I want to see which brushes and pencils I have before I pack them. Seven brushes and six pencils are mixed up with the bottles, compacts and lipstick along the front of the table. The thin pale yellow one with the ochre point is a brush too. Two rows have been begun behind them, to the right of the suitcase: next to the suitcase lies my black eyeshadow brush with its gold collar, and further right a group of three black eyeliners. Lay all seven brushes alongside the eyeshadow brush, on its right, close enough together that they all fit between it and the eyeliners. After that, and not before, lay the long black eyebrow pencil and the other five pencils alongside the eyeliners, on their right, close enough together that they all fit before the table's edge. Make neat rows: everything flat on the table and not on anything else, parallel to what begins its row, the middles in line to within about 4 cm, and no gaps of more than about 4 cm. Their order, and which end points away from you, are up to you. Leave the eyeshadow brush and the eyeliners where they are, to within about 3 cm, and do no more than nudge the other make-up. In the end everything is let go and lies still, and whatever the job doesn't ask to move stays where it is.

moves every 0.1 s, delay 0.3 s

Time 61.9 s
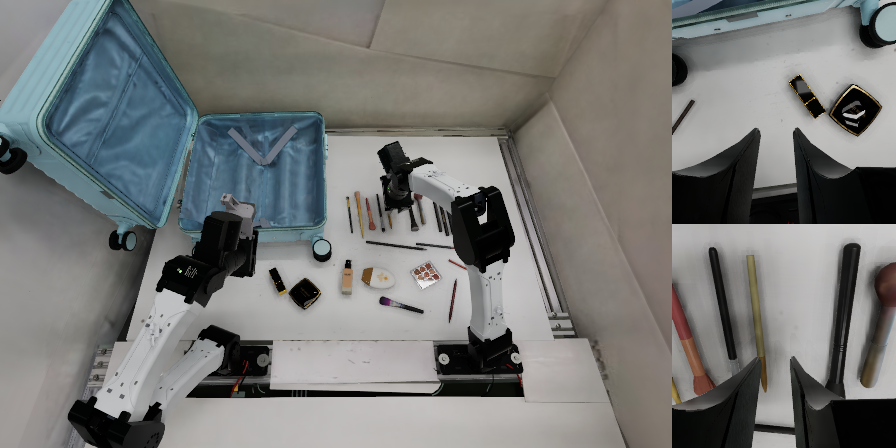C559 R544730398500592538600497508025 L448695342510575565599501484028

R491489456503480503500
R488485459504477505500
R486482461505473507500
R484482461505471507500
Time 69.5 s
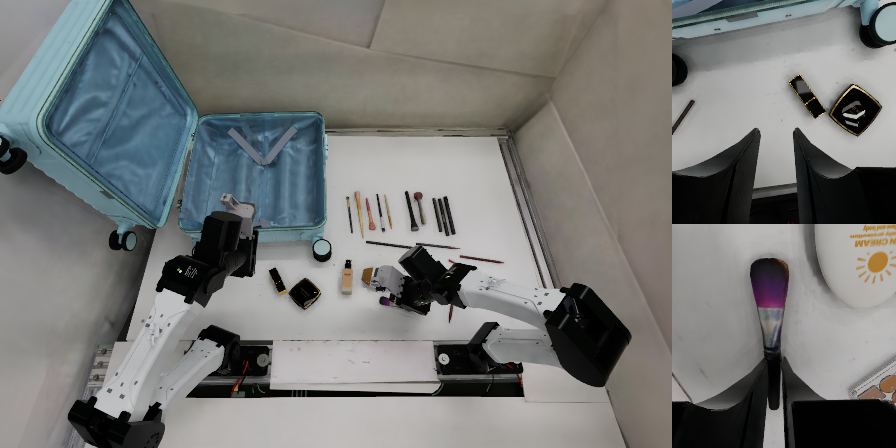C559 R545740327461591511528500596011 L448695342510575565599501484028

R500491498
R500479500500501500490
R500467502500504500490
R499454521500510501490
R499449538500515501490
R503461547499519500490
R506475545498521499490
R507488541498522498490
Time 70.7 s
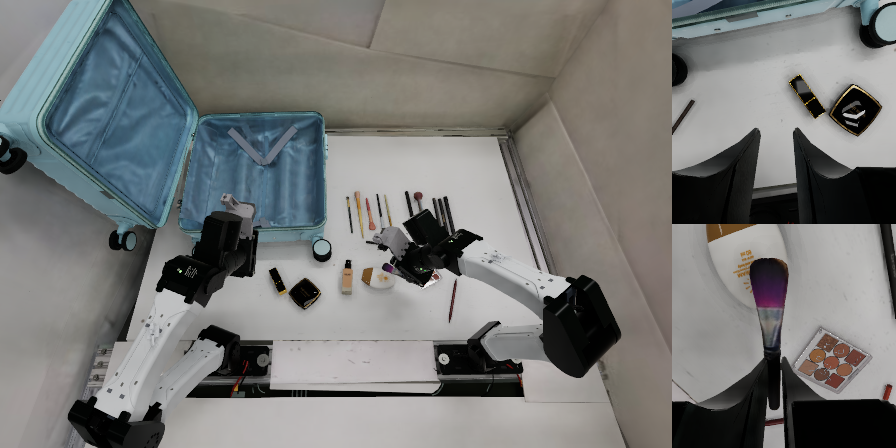C559 R546726345467592520555501584011 L448695342510575565599501484028

R500491557505529502490
R500490559505530502490
R500490560505530502490
R500490559505530501490
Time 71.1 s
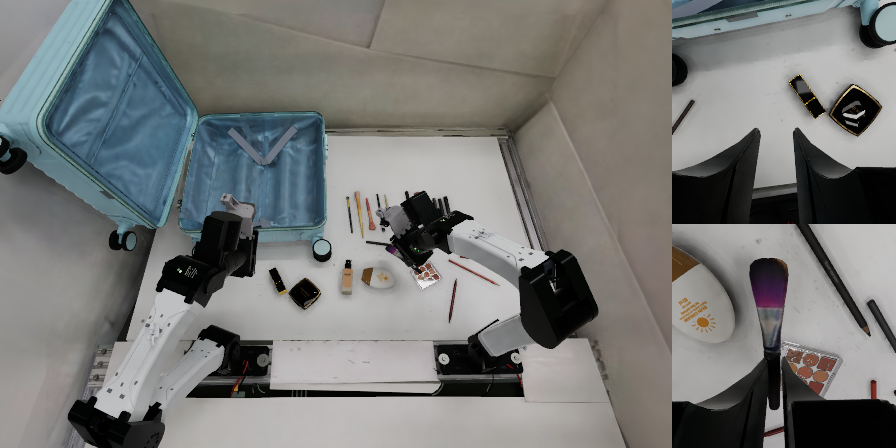C559 R547727358475593526574501567011 L448695342510575565599501484028

R501491558505530501490
R502491558505529501490
R504491557505528501490
R506494555504526500490
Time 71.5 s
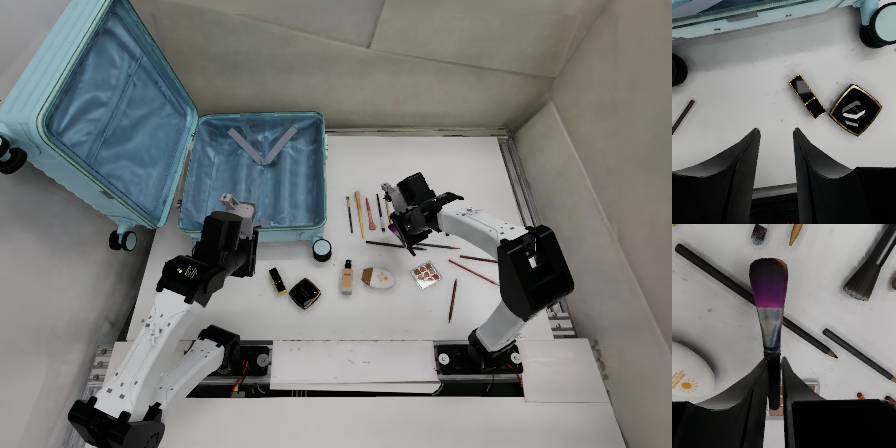C559 R547728371482593532588500547011 L448695342510575565599501484028

R506496552503525500490
R507500545503520499490
R507503538502517499490
R506504530503511499490
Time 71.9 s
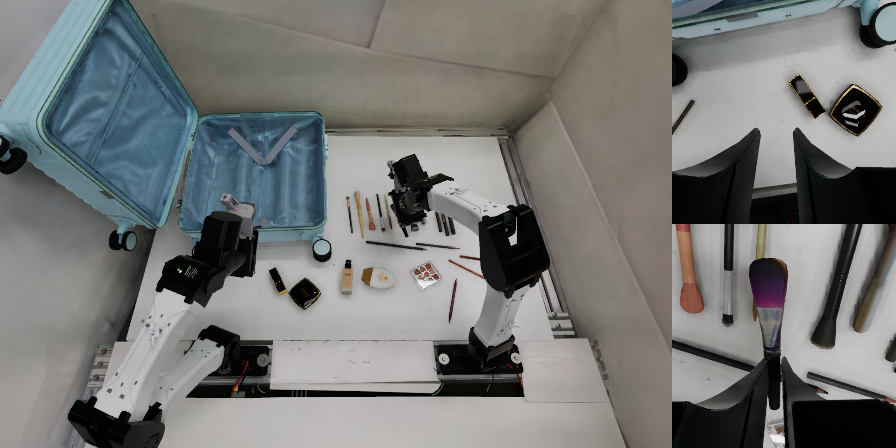C559 R547729388491592538597500523011 L448695342510575565599501484028

R503504527504506500490
R503503520505503500490
R502502518505502500490
R502499516505502500490
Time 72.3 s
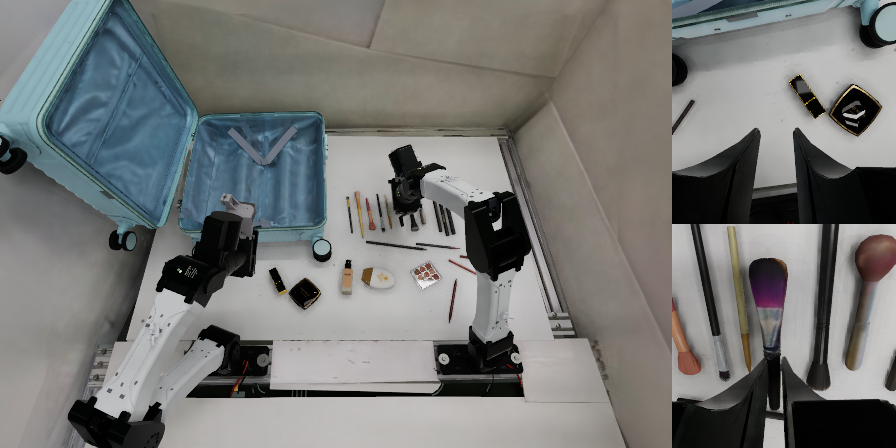C559 R547734398497592539600499508011 L448695342510575565599501484028

R503501513504502500490
R503502511504502500490
R504503510504502500490
R505504507502501499490
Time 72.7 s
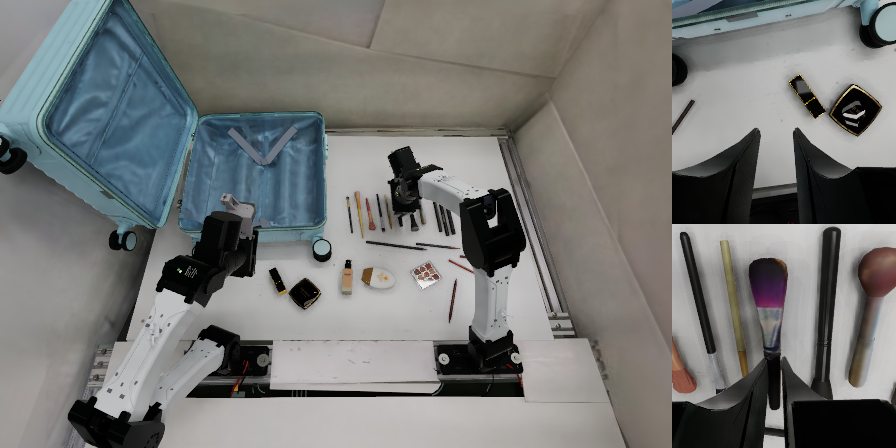C559 R547737400497592539600500508011 L448696342510575565599501484028

R506506502
R507507500499501498490
R507505500
R506503501
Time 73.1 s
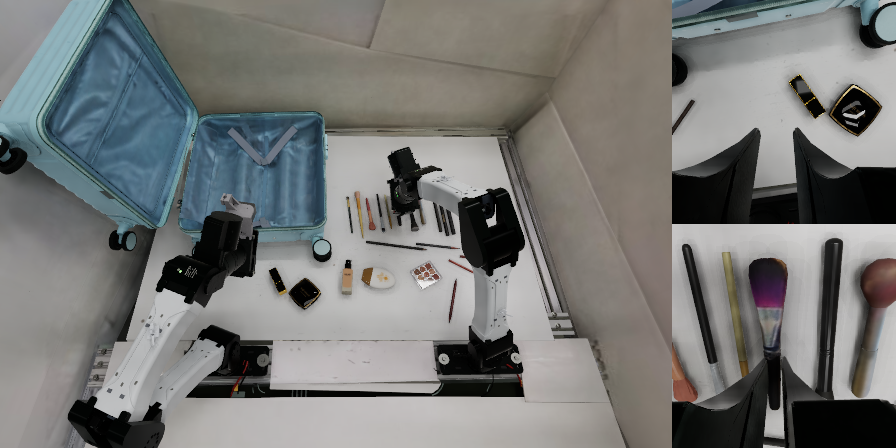C559 R547738401497591541600500507011 L448696342510575565599501484028

R506501502
R506500502
R505499503
R505499503
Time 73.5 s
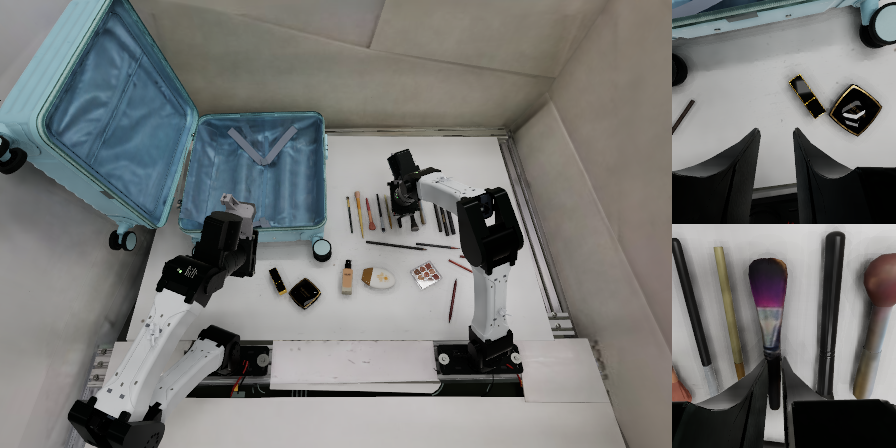C559 R547739400497592540600500507011 L448696342510575565599501484028

R505499503
R504499502
R502499502
hold
hold
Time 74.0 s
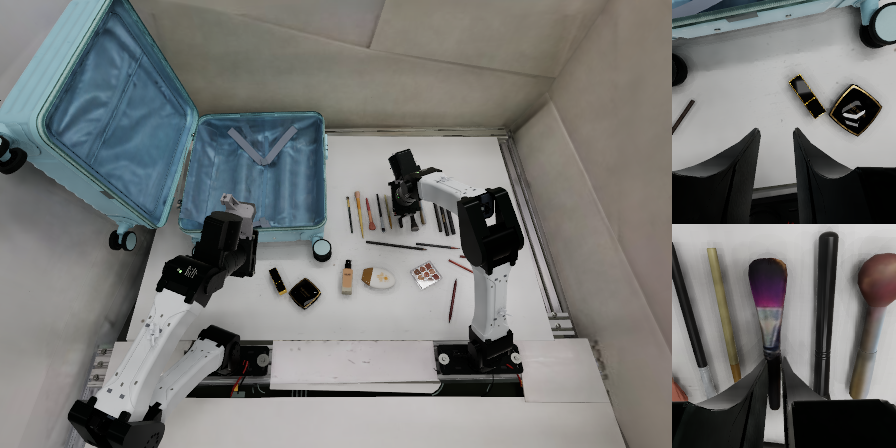C559 R549739400498592540600499506011 L448696342510575565599501484028

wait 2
R499499500500500500519 L497502500
R499499500500500500519 L493504500500501500500
R499495500500500500518 L484510499499504500500
R499490501 L477516498498508500500
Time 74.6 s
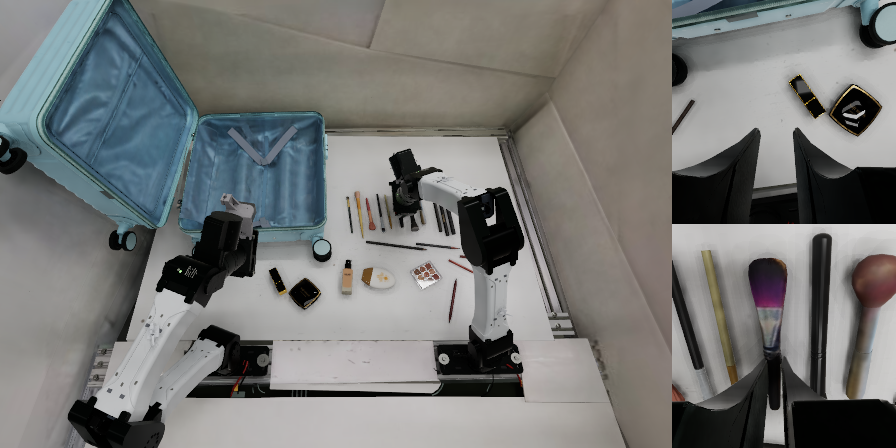C559 R549739401499592540600499506011 L448696342510575565599501484028

R499478500 L472520498497512501500
R499466500 L472522498496517501500
R507459492501499500500 L477521499497521501500
R516456482501497500500 L482519499497523500500
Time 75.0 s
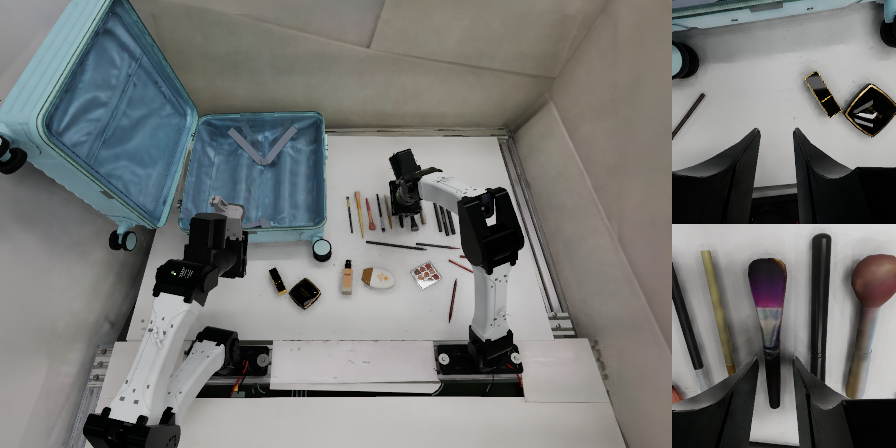C559 R549739400499592540600499506029 L438700342507577563599500489028

R524456474501497500500 L487518499497524500500
R530466466500493500500 L485520499497526500500
R532480462499490501500 L479522497496526500500
R531493457498485501500 L475525496495527500500
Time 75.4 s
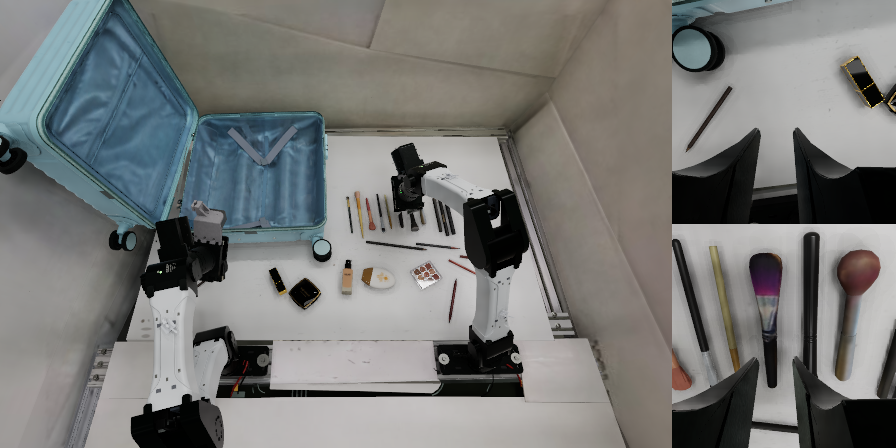C559 R551732399499591541600498506029 L428704341510580560598501482028

R528497459498481502500 L474525495495527501500
R524495465501477503500 L476521497496528501500
R522493469502474504500 L475516500499528502500
R522493469503472504500 L478513503500526502500
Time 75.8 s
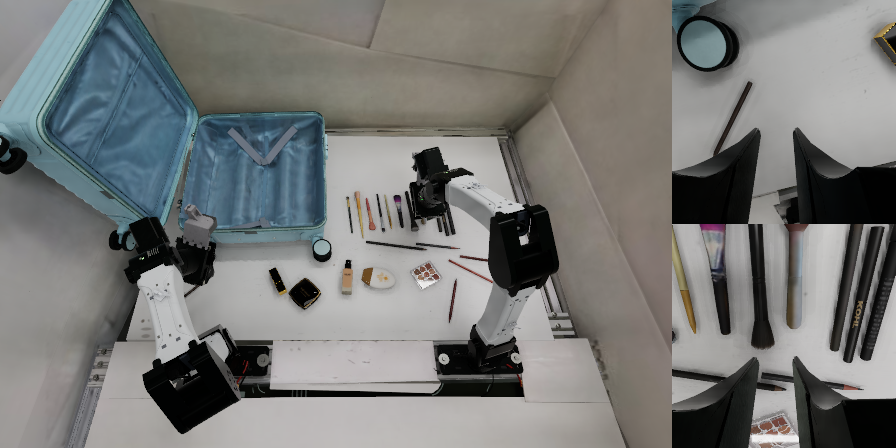C559 R563727388499592539599496512029 L418713341518585550594500467028

R521494468503470504500 L482514502499525502500
R521496467502468504500 L487512501499524503500
R520496466502467504500 L488511502500524505500
R520498465501467504500 L489509502500520505500
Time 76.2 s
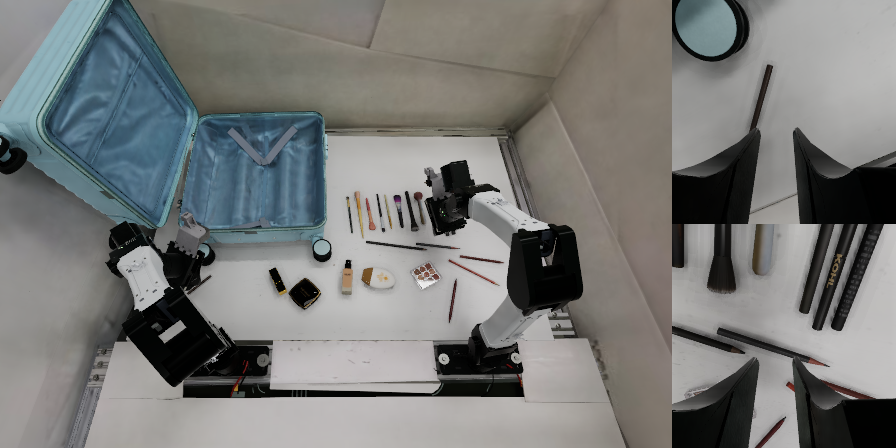C559 R575727376491593536595497532029 L407722339526589539585498447028

R519500461500466504500 L490509501499517505500
R514501462499467505500 L492506502500511504500
R509501464498467505500 L494505503500507502500
R502502467498467506500 L497505502500503500500
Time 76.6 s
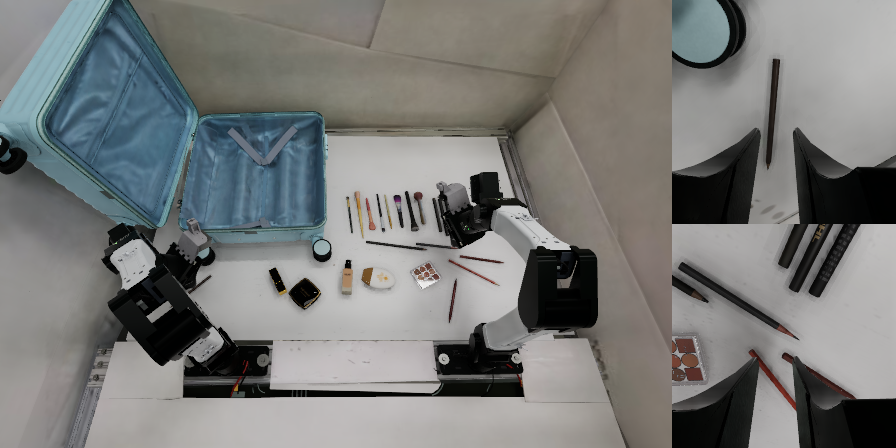C559 R585727368482592535584496554029 L404727340529590532573501432028

R497503468498467507500 L499506501
R495503471498470507500 L503507497498501497500
R494503475499472506500 L506508493497500496500
R493502482500480506500 L508507492497501496500
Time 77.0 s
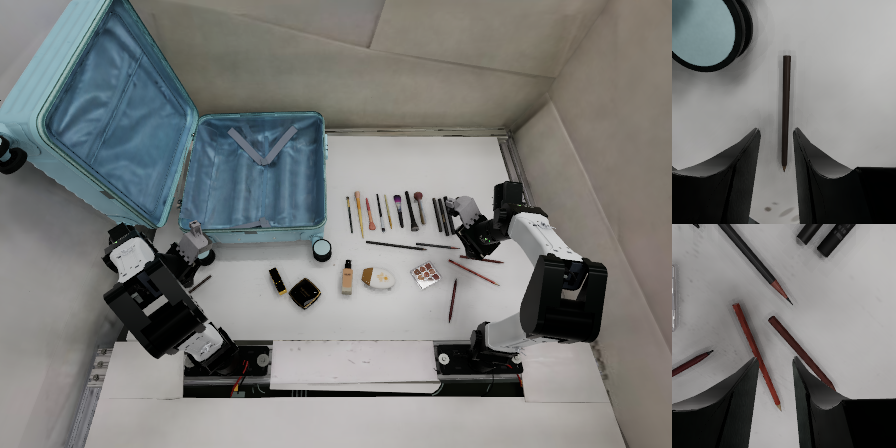C559 R592728361474592528567497574029 L401729341528590532570504429028

R493503486500487506500 L509506491496501496500
R493505488500494506500 L509505492496501496500
R493506489499497507500 L509504492496501496500
R492506489498499507500 L509504492497501496500
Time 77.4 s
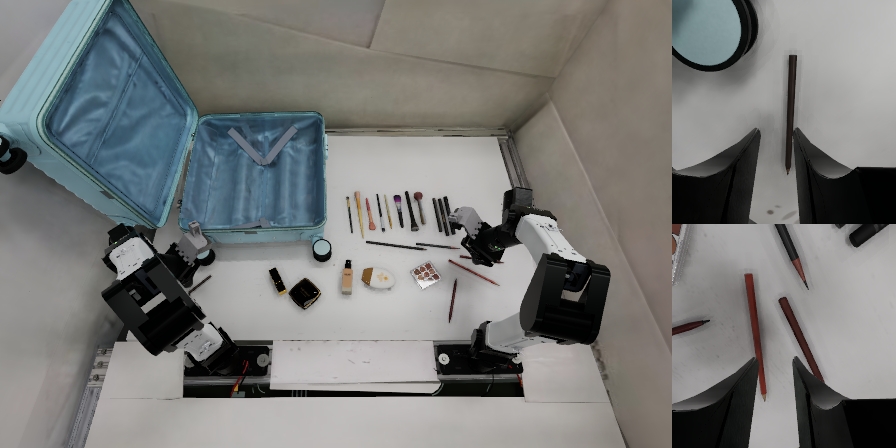C559 R594728358470592523552496585029 L401730342527590533570504429028

R490505490498500507500 L508504492497501496500
R489506490498500508500 L508504492497501496500
R488505490498499508500 L507502494497501497500
R488502492498499507500 L506501495498500497500
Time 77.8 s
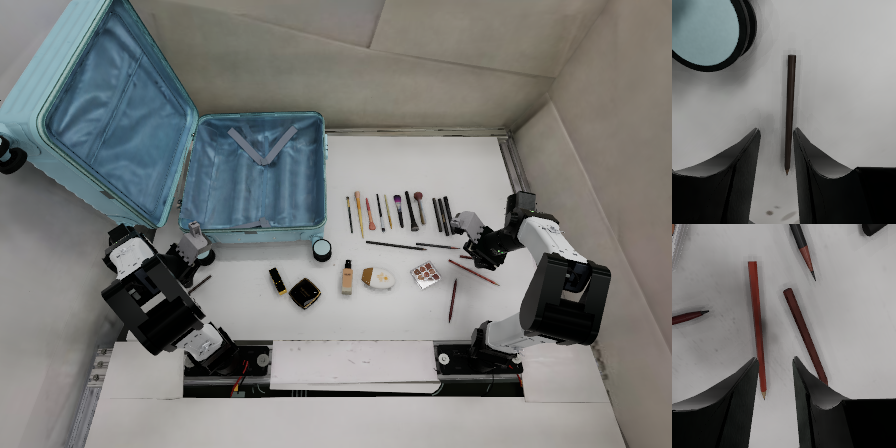C559 R596730356470593522552497586029 L401730341528591532570503429028

R488501494499499507500 L505500496
R487501494499499507500 L503500498
R487501494499499507500 L502499499
R487501494499499507500
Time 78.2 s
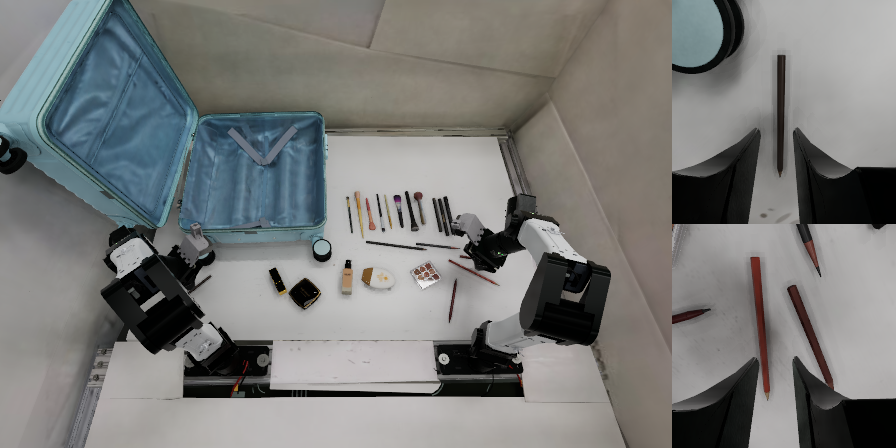C559 R596731355469593521552498585029 L402731340530591530570501429028

R488500495499499507500
R491499496499499505500 L500499502
R494498497499499503500 L500499502
R497499497 L500499502
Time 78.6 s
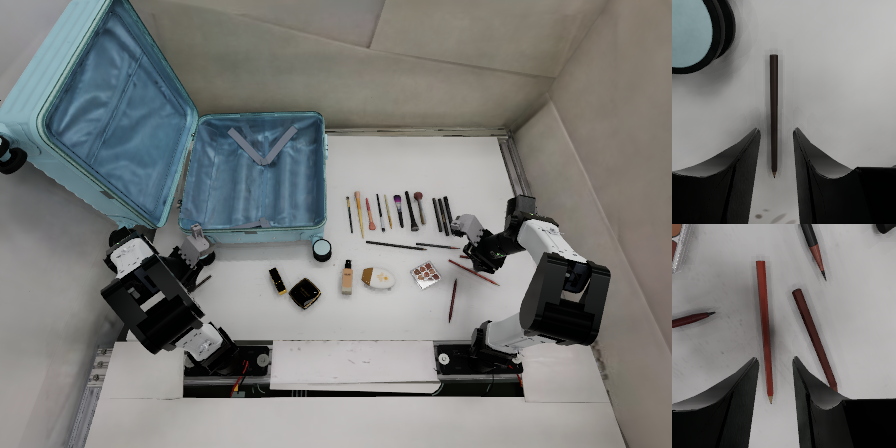C559 R594732354466592521552499586029 L403731339531591529570499429028

R499499497 L500499502
L499499502
L500499502
L500499502
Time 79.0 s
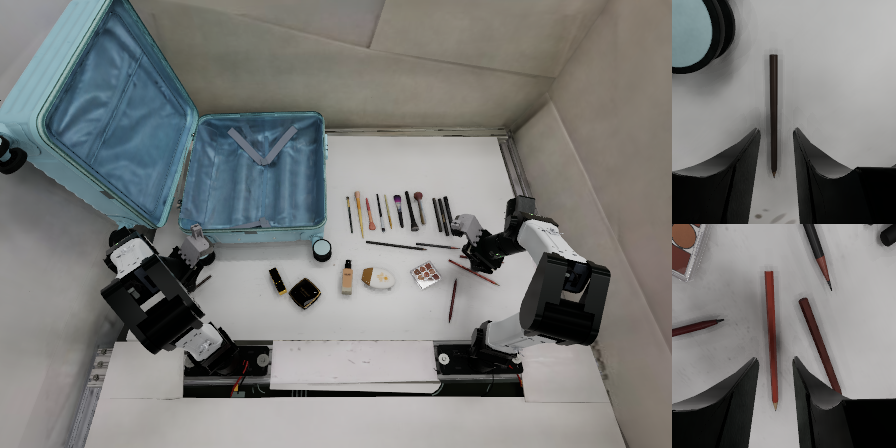C559 R593731354463591521552501586029 L403731339531591529570499429028

L500499502
L499499502
L499499502
hold
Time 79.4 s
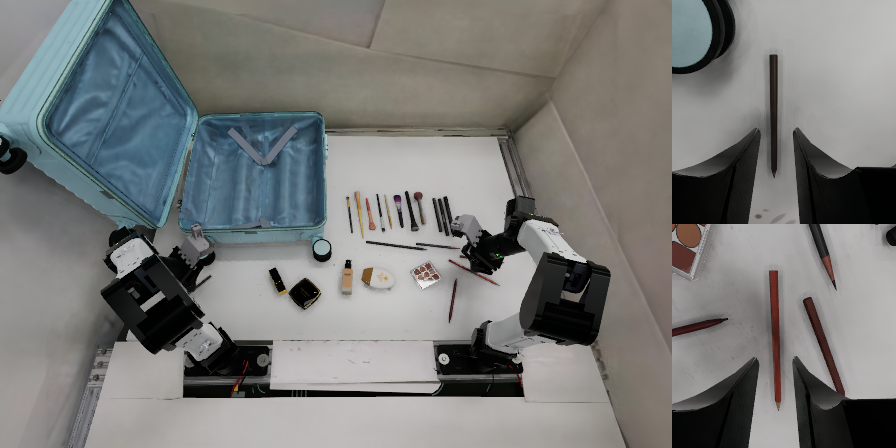C559 R592731354463591520551502586029 L403731339531590529570499429028

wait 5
R504503504502500499500 L495502503502501502500
R506507507504499498500 L491505505503501504500
R507511506504499498500 L491510504503501504500
R507514504 L493514501502501503500
R506515503501501499500 L497516498
R505515502 L499516497499501500500
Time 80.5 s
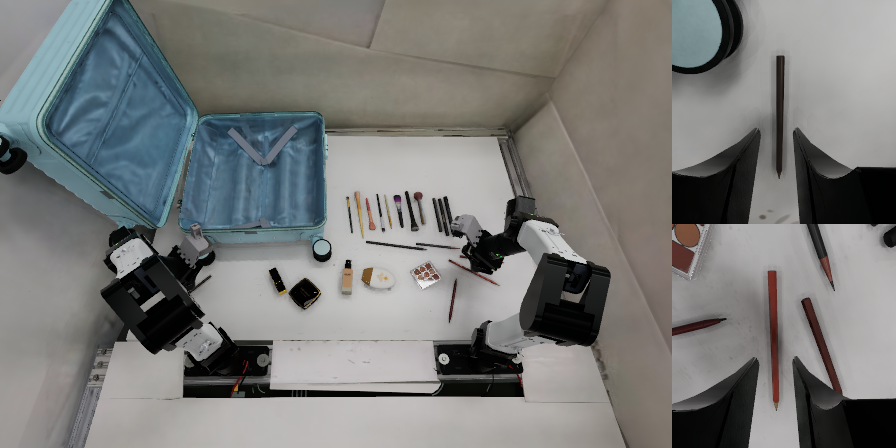C559 R593732354463591521550500587029 L401731341529590532570503429028

R504515502 L500515498
R504515502 L501516498
R503513500499501500500 L502514496498501498500
R502513498498501501500 L504513494497501497500
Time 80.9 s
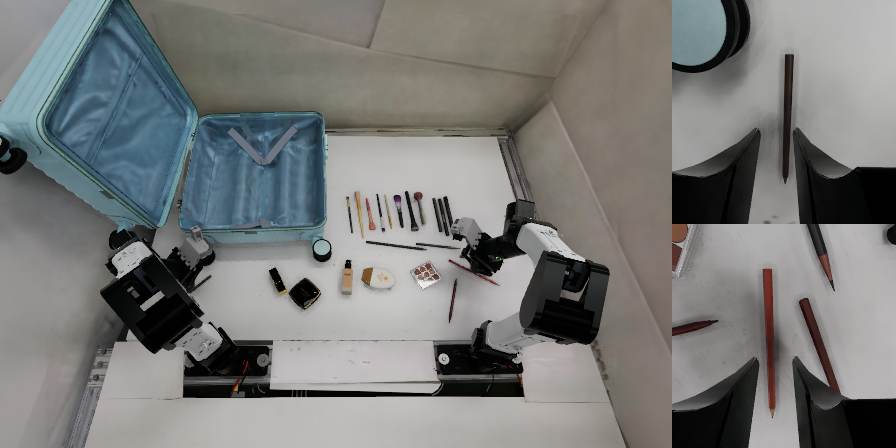C559 R593735354464590522550499587029 L401734341528590533570504429028

R501512495497501501500 L506512492496501497500
R501511496497501501500 L507511492496501497500
R501509497 L506510493497501497500
R501507499 L504508495497501498500
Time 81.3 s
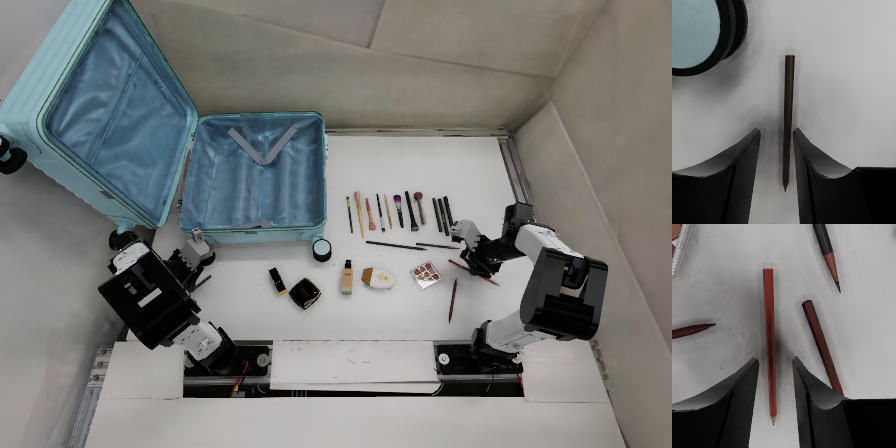C559 R594737353463591521550500586029 L400736340528590532570503429028

R502506499 L503507496
R502506499 L504506496
R502506499 L503506496
R501505500 L502505496
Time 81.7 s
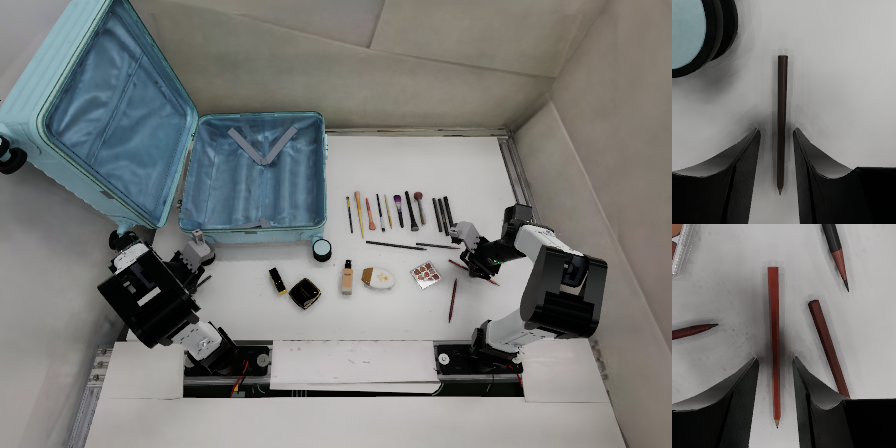C559 R593738353463591520550501586029 L401737340529590532570502429028

R500503500 L502504497
R500501501 L501502498
hold
hold
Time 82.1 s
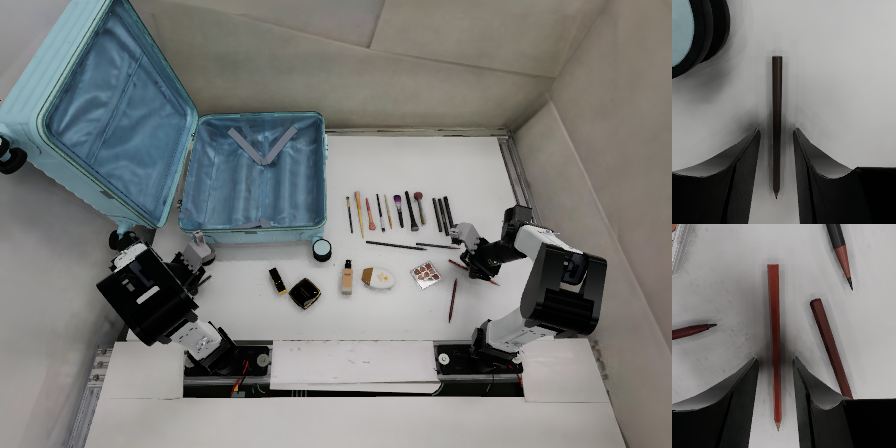C559 R594739352463591519551502586029 L402739339531590530570500429028

R500501501501500500471 L500501499500500500472
R500501501501500500471 L500501499500500500472
R500501500500500500482 L500501499500500500482
R500500499500501500495 L499500500500500501495
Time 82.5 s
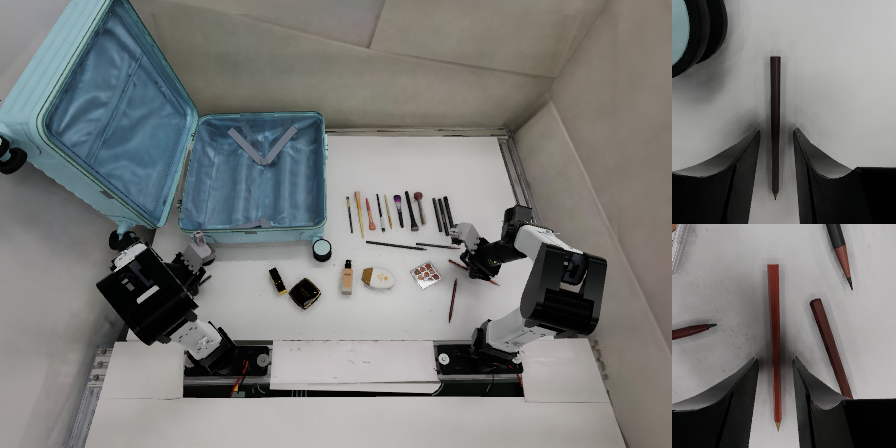C559 R594739353463591520551502586019 L402739339531590530570500429018

R500500499500501500495 L499499500500500501495
R500500499500501500495 L499499500500500501495
R499493499 L499496499
R499486499 L499493500
R500471499500504500495 L498482500
R500457500500508500495 L498471500
R501448520501516500495 L510457492
R501446537500522500495 L521446487501501502495
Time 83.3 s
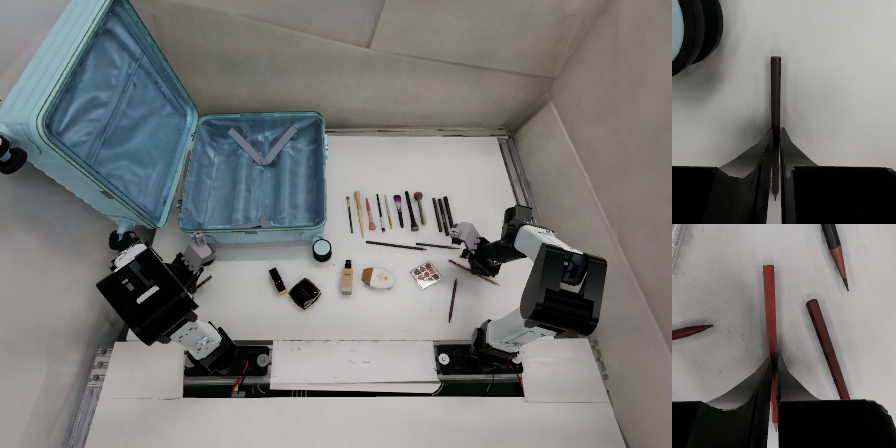C559 R594739352463591520551502586006 L402739339532590529570499429006

R499462547499527500495 L533453478500502501495
R497478547497530501495 L542465474498503499495
R498491545496532501495 L545480470496503497495
R501493550499534500495 L548491466494503495495
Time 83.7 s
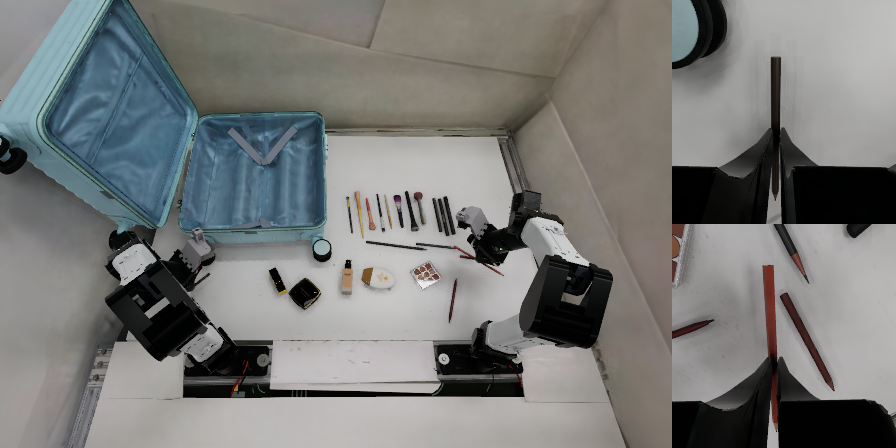C559 R595726359466590527561499579006 L405729337529590532569503428006

R503489557502534498495 L548495465494503496495
R503487561504535497495 L546496467495503497495
R503486562505534497495 L546497467495504497495
R504488562505534498495 L544497467495504497495
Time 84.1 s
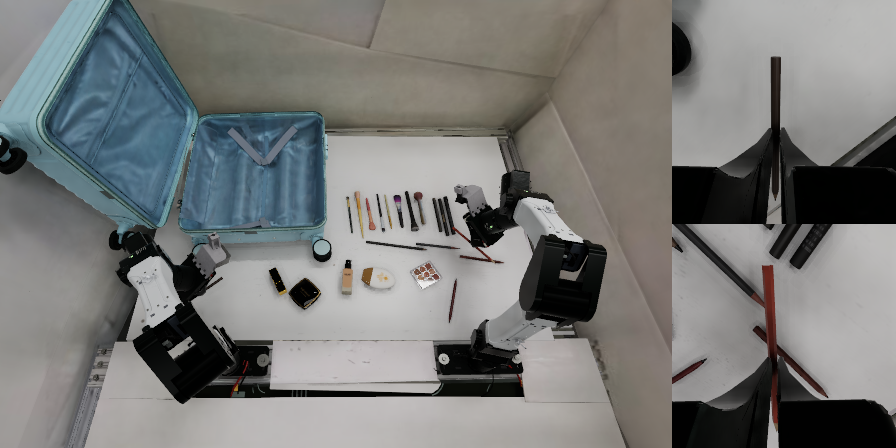C559 R593726372474592529582505558006 L418722329531590531563505422006

R504488547505526498495 L530498474494501497495
R504487532505518498495 L517499482494498498495
R503486518505511498495 L505499489494495498495
R502485515505506498495 L503500492495495499495
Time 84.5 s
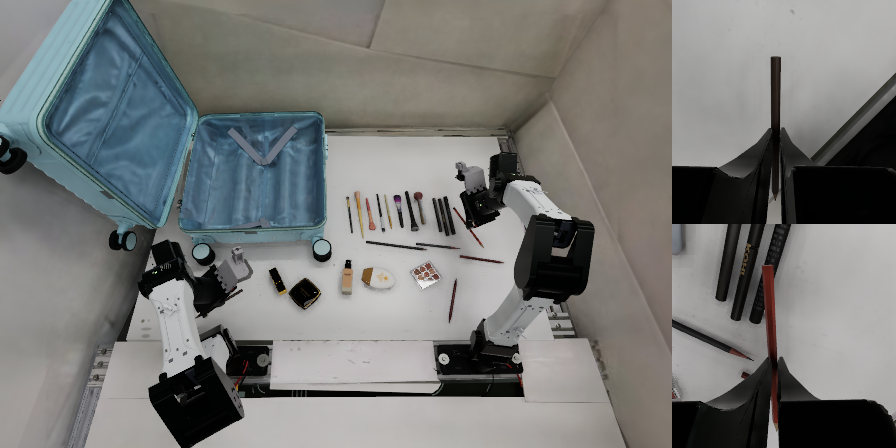C559 R593727386484593534594504533006 L431721322534590529554506416006

R501485515506504498495 L501499494496496499495
R501485515506503498495 L501499494496497499495
R501486514506502498495 L500499495497498500495
R501490510504501498495 L500499497
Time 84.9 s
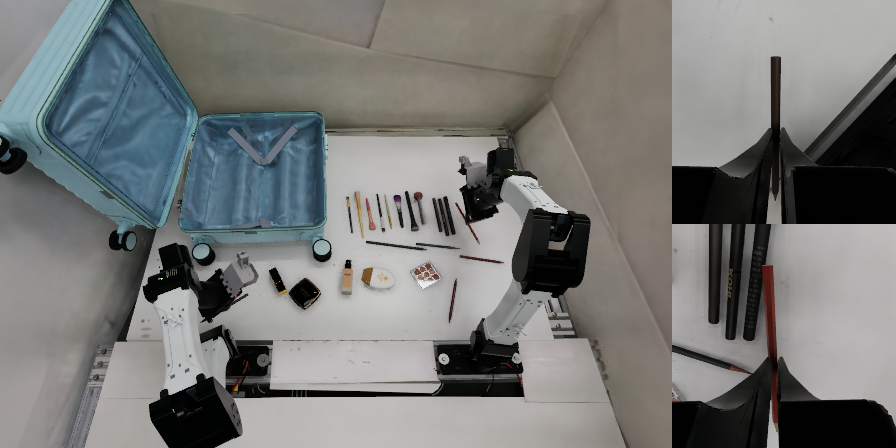C559 R594727388487593535597504526006 L433721321535590528557504418006

R501494505503500499495
R500496502
R500498500 L499498502
L499498502
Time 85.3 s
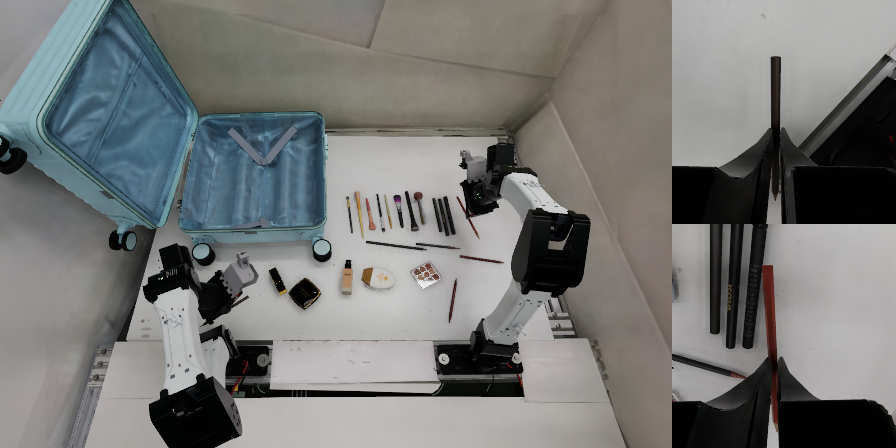C559 R594724391490592539597501524006 L433721319535590526558501419006

L499498502
L499498502
L499498502
L499498502
L499498502
L499498502
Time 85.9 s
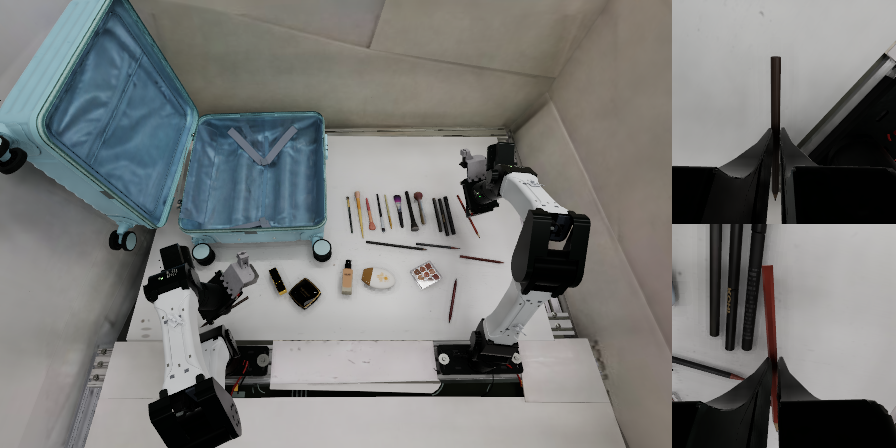C559 R594723391490591539597501524006 L433721319534590525559500419006

R500502499 L499499502
R500502499
R500502498
R500502498
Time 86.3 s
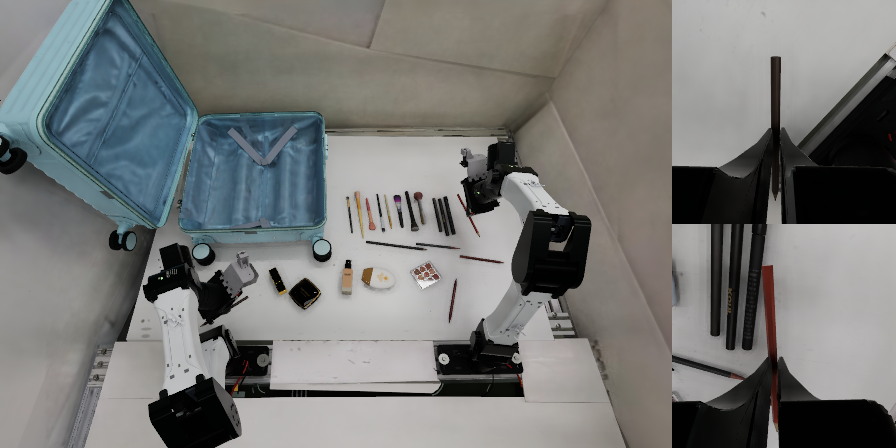C559 R594723391490591540597500524006 L433721319534590526559501419006

R500502499
R500502499
R500502499
R500503501499504500495 L507500501
R500504503499508500495 L513501502500501500495
R500510511499514500495 L527501502500502500495
R500516519498520500495 L535503503500501500495
R500522526499518500495 L541504504499500500495
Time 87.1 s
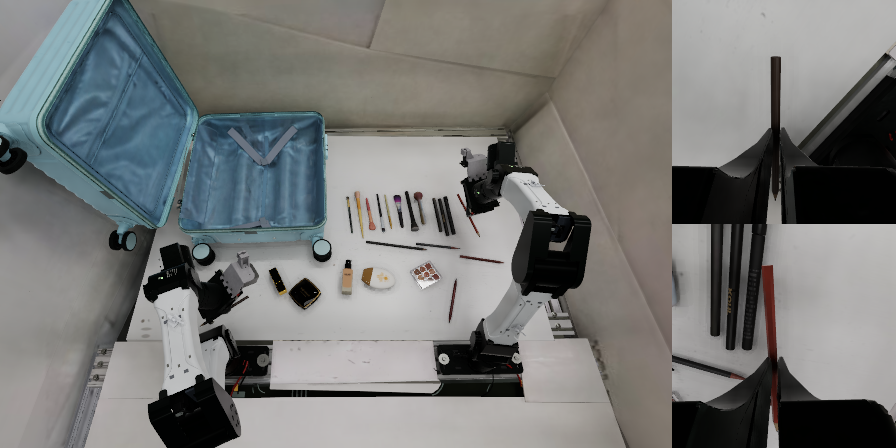C559 R594723392490591540597500524006 L434721319535590525557501418006

R501524532500516500495 L542508504498497499495
R502521531503511499495 L542510505497496499495
R502516530505507499495 L542510507498495500495
R501514523504505499495 L544509510499497500495
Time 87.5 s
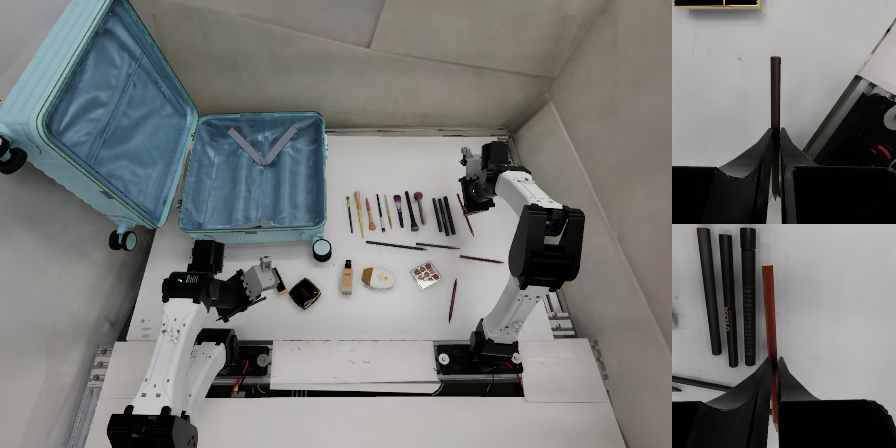C559 R593729395495592539599501511006 L447720320538590521542503409006

R501514518503503499495 L545508512500498500495
R501513513501503499495 L547506514502500498495
R501513509501503499495 L550501516504502497495
R501513507 L554497518506504495495
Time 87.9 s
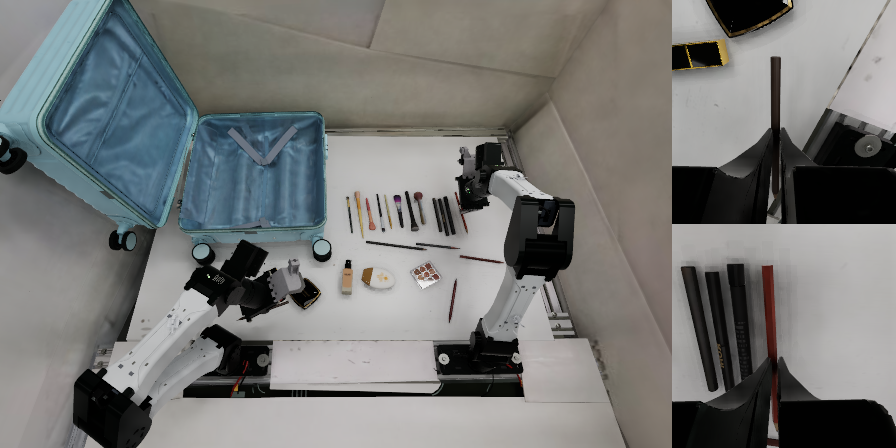C559 R594733400497591541600500507006 L460722319537592512535499406006

R501514505 L557494518506506494495
R500519500497503500495 L557496517505506494495
R499523494495503500495 L556497515505507495495
R499522492494503500495 L556497513504507495495
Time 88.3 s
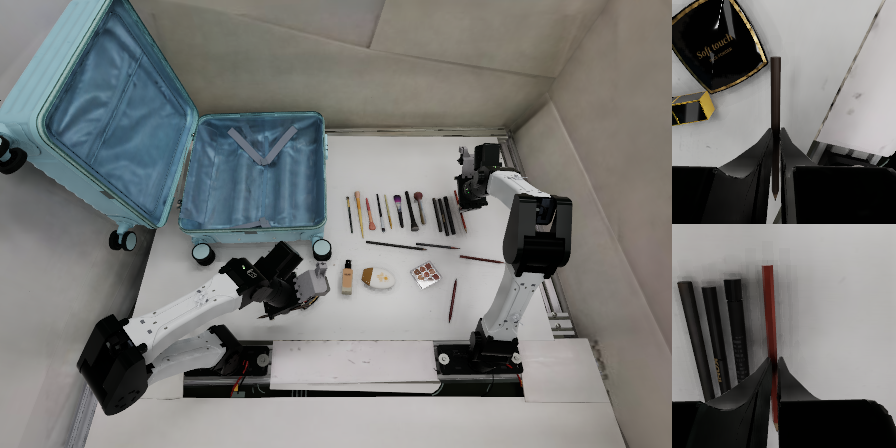C559 R594734403497590544600500507006 L473725320536593507526498403006

R499519492495502500495 L556497512504508495495
R500514495496502500495 L556497511504507495495
R500513496496502500495 L556498510504507495495
R499513496496502500495 L555498509503507495495
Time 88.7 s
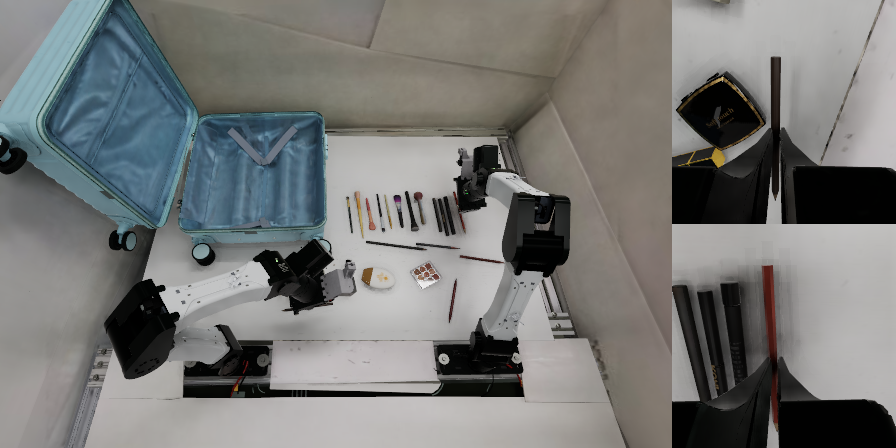C559 R594736402497590543600500506006 L488725323537593503515498401006

R499513496496502500495 L555499508503506495495
R500511496497502500495 L554501508503504496495
R500507497 L553503506503504496495
R500502499 L549506506503501495495
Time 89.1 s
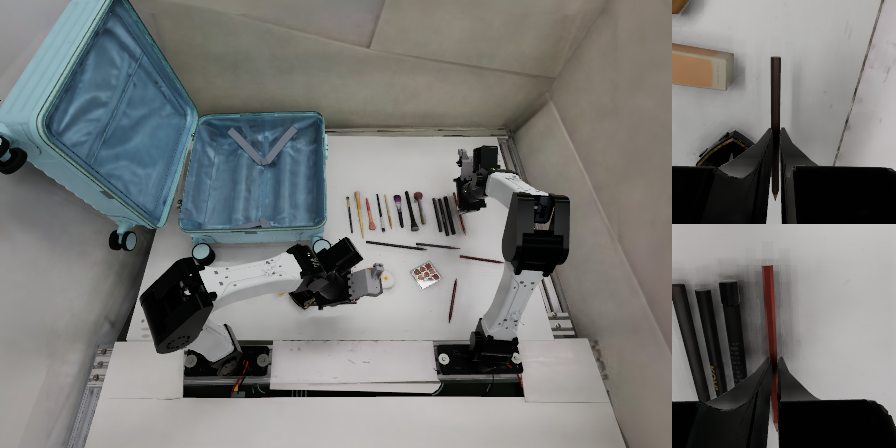C559 R594737402497591542600500506006 L501726324538592501507498400006

R500502498 L544508507503499494495
R500502498 L536509507503498493495
R501502498 L533509508503497493495
R501502498 L525509506503497494495
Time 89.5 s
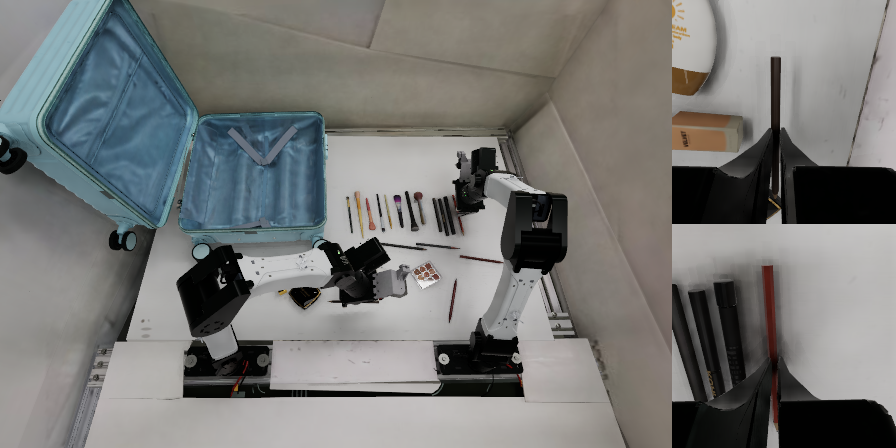C559 R594739402498591541600500505006 L516729326539592499500499400006

R500502498 L519509504503498495495
R500502498 L514508502502498496495
R500501498 L510508501502498496495
R500501498 L508510500502498497495
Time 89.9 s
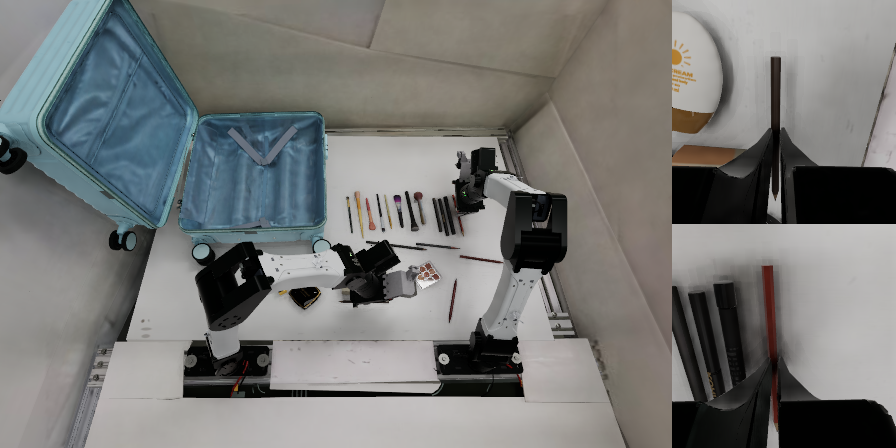C559 R594739402498591541600500504006 L521733327541591500501500400006

R500501498 L506511499501498497495
R500501498 L502513498501498499495
R500501498 L498515496500498501495
R500501498 L496515495
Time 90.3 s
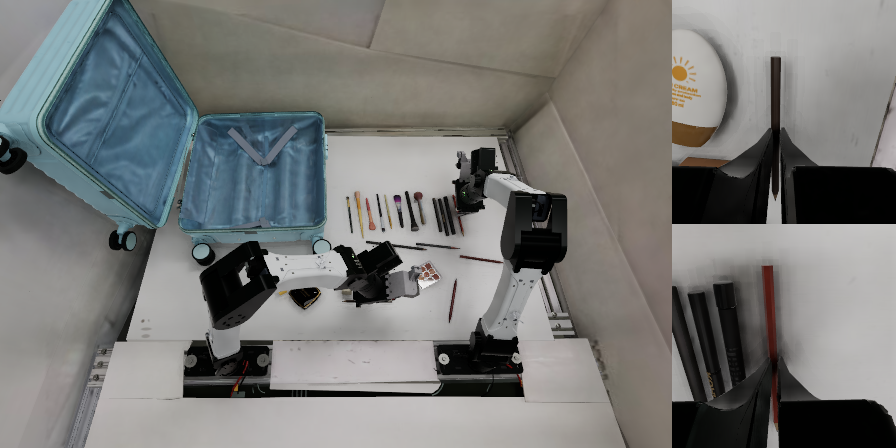C559 R594739402498591541600500504006 L523734328543590501500501400006

R500501498 L497513495499498501495
R500501498 L497510495
R500501498 L500508496
R500501498 L500506497
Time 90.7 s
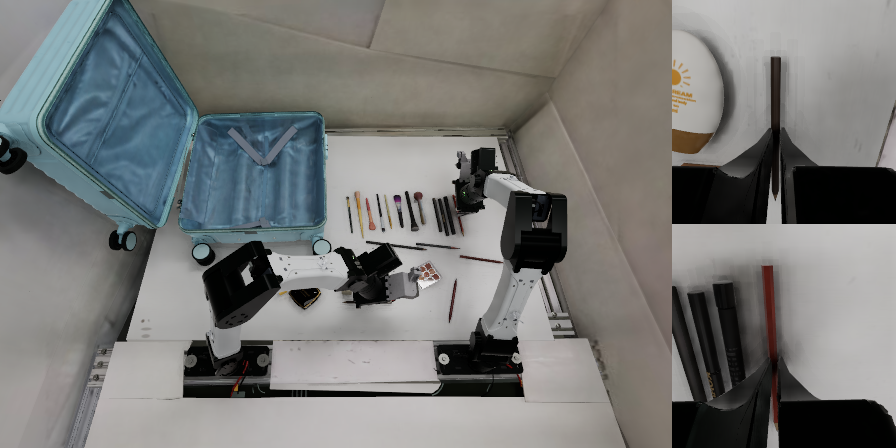C559 R594739402498591541600500504006 L522736328542591501500500400006

R500501498 L500506497
R500501498 L500506497
R500501498 L500506497
R500501498 L500504497
